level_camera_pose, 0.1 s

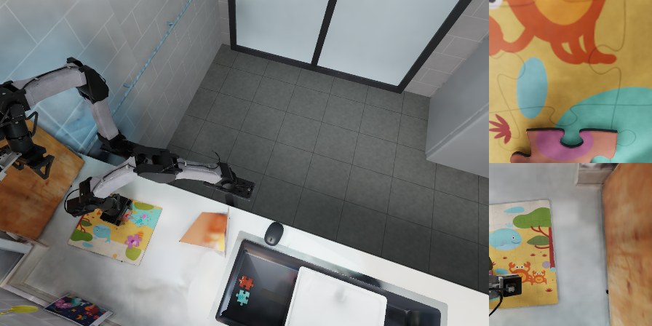R -669 823 365, -15 88 -44, -94 2 35, 92. L -469 1104 299, 9 100 -3, 34 0 94, 57. Camera 1323, 0 90 43, 100 0 0
R333706341485588456406502535092 L383776325509600497534500594057

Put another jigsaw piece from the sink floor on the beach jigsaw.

L383770325510599497534500594073
